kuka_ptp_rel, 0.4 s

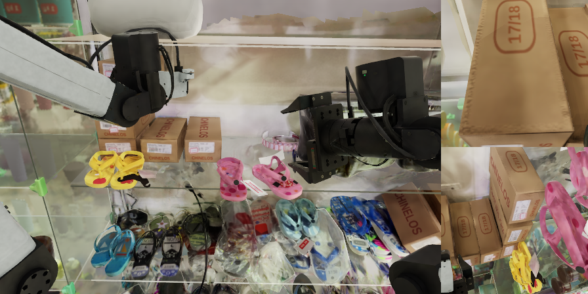R joints 27 34 27 -12 -6 88, 243 -127 143, 79 51 -33, -28 -18 -95, 97. L joints -30 77 44 36 -51 93, 395 195 226, 93 36 3, 2 3 -100, 88. Camera -245 8 336, 92 0 -40, 1 -100 2

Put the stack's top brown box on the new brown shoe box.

R: GRIP(98.2)
L: PTP_REL {A1 0.74, A2 0.69, A3 0.54, A4 0.06, A5 0.82, A6 -0.02}
L: GRIP(80.4)
